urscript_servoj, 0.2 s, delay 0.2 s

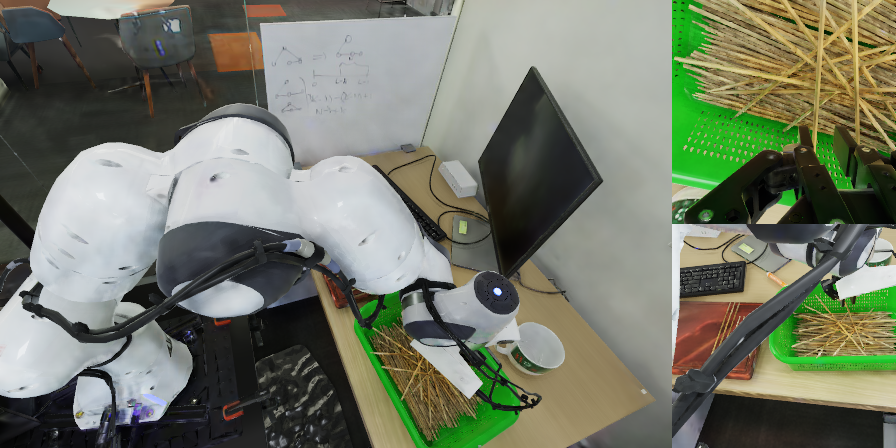R joints -22 38 8 -111 4 156 -45, 638 -141 120, 15 8 -99, -42 91 1, 24. Camera 249 -327 875, 25 62 -74, 95 -31 6
servoj([-0.3801, 0.6580, 0.1406, -1.9308, 0.0661, 2.7178, -0.7900])
rq_move(185)

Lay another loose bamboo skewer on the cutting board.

servoj([-0.3700, 0.7011, 0.1340, -1.9124, 0.0610, 2.7448, -0.7837])
rq_move(186)
